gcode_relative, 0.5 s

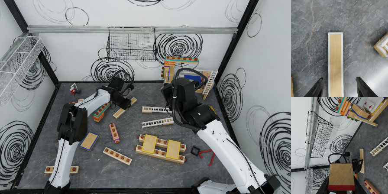R 353 -151 365, 88 22 -42, -32 -38 -87, 31. L 513 55 55, 36 -32 -88, -66 -75 0, 52. Camera -131 -49 897, 64 -2 -77, -1 -100 1

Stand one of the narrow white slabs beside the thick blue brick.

T1 G91 G1 X0.0 Y0.0 Z0.0 A0.0 B0.0 C0.0 S0.0
T2 G91 G1 X0.4 Y-0.4 Z-2.6 A0.2 B0.1 C-0.1 S51.7
